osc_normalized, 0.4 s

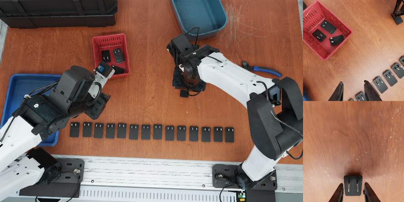R 295 -118 26, 9 -2 -100, -13 -99 1, 33. L 220 143 131, 46 -32 -83, -58 -82 0, 30. Camera 8 4 855, 26 -1 -96, 4 -100 2

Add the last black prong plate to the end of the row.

[-0.002, -0.001, -0.005, -0.003, 0.004, -0.009, 0.73, 0.000, 0.000, 0.000, 0.000, 0.000, 0.000, 0.35]
